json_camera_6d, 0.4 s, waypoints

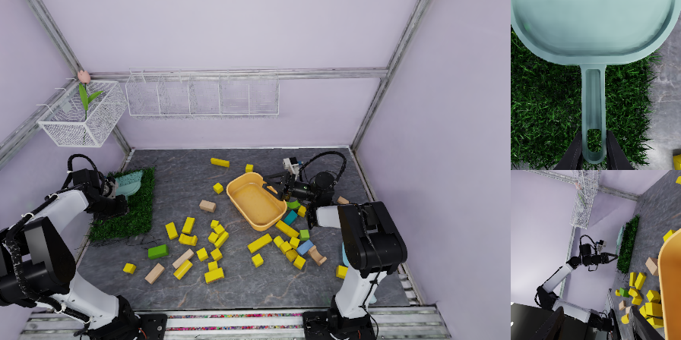R 36 43 732, -97 -22 12, 1 45 89, 59. L -495 154 816, -1 32 95, 96 -27 11, 20. Camera 790, -1 -64 -77
{"right": {"position": [0.036, 0.043, 0.732], "rotation": [0.246, -0.866, 0.436, 0.008, 0.451, 0.892], "gripper": 0.059}, "left": {"position": [-0.495, 0.154, 0.816], "rotation": [-0.295, -0.905, 0.305, 0.955, -0.275, 0.109], "gripper": 0.020}}

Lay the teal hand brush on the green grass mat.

{"right": {"position": [0.036, 0.043, 0.733], "rotation": [0.251, -0.865, 0.434, 0.015, 0.452, 0.892], "gripper": 0.060}, "left": {"position": [-0.504, 0.178, 0.838], "rotation": [-0.272, -0.891, 0.365, 0.960, -0.223, 0.171], "gripper": 0.000}}
